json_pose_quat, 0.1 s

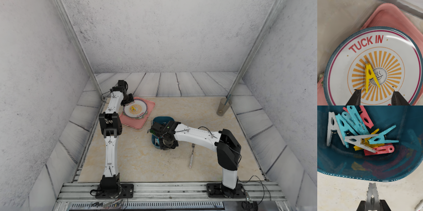R 219 7 106, 17 -2 -99, 16 -99 5, 18. L 588 289 104, 42 -13 -90, 26 -93 26, 34. Camera -139 59 879, 67 0 -74, 0 -100 -1
{"right": {"position": [0.219, 0.007, 0.106], "rotation": [0.017, 0.993, 0.081, 0.085], "gripper": 0.018}, "left": {"position": [0.588, 0.289, 0.104], "rotation": [0.101, 0.962, 0.155, 0.203], "gripper": 0.034}}

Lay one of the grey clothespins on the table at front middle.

{"right": {"position": [0.183, 0.019, 0.121], "rotation": [-0.013, 0.986, 0.130, 0.101], "gripper": 0.011}, "left": {"position": [0.588, 0.289, 0.103], "rotation": [0.101, 0.962, 0.154, 0.203], "gripper": 0.035}}
